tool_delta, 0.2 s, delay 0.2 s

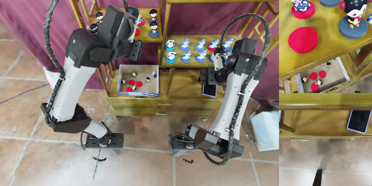R 304 523 386, 1 89 46, 100 0 -2, 93. L -30 371 441, 30 56 77, 91 6 -40, 58. Camera 839, -2 85 52, 100 2 0

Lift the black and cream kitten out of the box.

L448512511501495506501
